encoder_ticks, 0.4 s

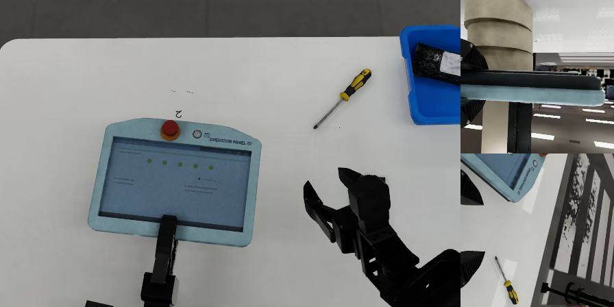R joints 9 -19 14 -143 -26 67 -11, 418 -104 219, 76 31 -58, 38 -92 0, 55. L joints 27 22 -28 -102 103 -25 -27, 367 167 126, 99 -11 0, 0 0 100, 31. Camera 138 58 1154, 33 0 -94, 0 -100 0
2156,1826,2205,426,1751,2814,1920,55,2356,2294,1725,883,3222,1765,1741,31

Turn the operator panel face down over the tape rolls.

2156,1826,2205,426,1751,2814,1920,54,2370,2297,1724,882,3222,1764,1719,0
